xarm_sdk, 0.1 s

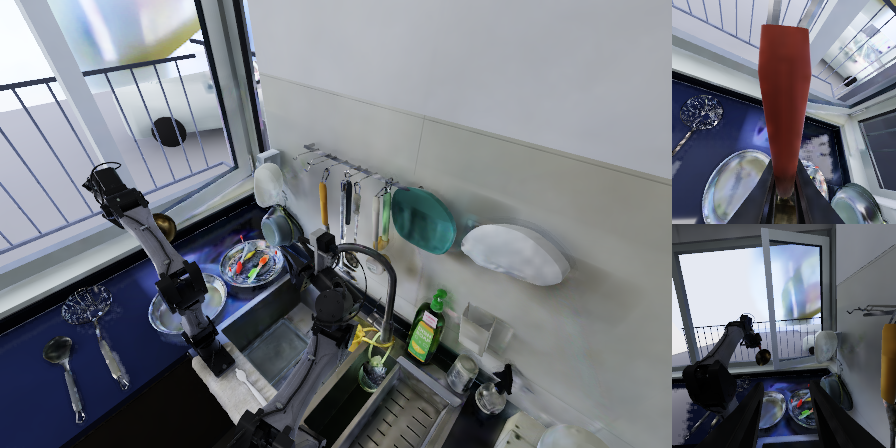R 212 -13 504, 3 95 30, 100 -1 -7, 50. L 27 543 435, 15 83 -54, 91 11 41, 18. Camera -95 -428 984, 57 52 -63, 67 -74 -1
right.set_servo_cartesian([212.0, -12.5, 503.9, -13.3, -72.2, -77.7])
right.set_gripper_position(464)
left.set_servo_cartesian([26.6, 542.7, 435.0, 142.9, -47.1, 125.9])
left.set_gripper_position(166)

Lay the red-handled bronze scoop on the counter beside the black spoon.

right.set_servo_cartesian([211.9, -12.4, 503.9, -13.3, -72.2, -77.6])
right.set_gripper_position(465)
left.set_servo_cartesian([-42.3, 578.4, 412.7, 139.4, -35.3, 148.2])
left.set_gripper_position(0)
